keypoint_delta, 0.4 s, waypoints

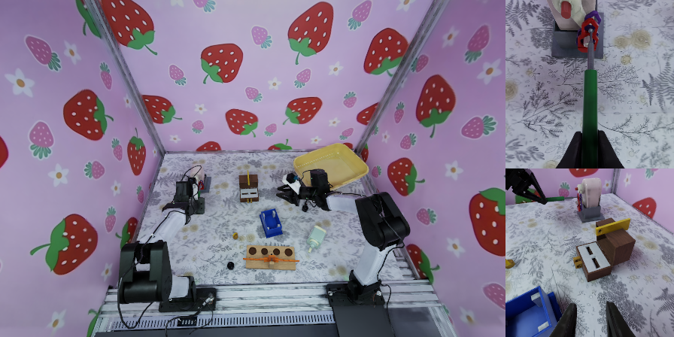R 124 791 522, -89 35 28, 30 0 95, 27. L -246 814 471, -1 82 58, 100 -1 3, 13. Camera 911, 0 77 64, 100 0 0

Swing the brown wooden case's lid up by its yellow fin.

R500500500499500496501500504 L501501493485500498512500498
